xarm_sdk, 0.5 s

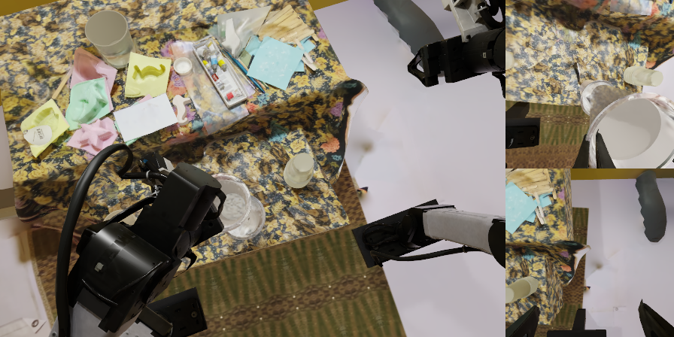R 278 -357 324, 48 0 -88, -2 -100 -1, 92. L 167 118 275, 29 -23 -93, 12 -96 27, 5. Camera 68 59 848, 24 -9 -97, -33 -94 0
right.set_servo_cartesian([277.8, -357.3, 323.7, -179.7, -28.7, -1.1])
right.set_gripper_position(850)
left.set_servo_cartesian([167.1, 118.4, 275.5, 163.8, -14.3, 11.2])
left.set_gripper_position(46)

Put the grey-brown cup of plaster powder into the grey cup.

right.set_servo_cartesian([277.8, -357.3, 323.9, -179.7, -28.8, -1.1])
left.set_servo_cartesian([158.9, 102.8, 276.3, 165.3, -13.6, 11.4])
left.set_gripper_position(0)
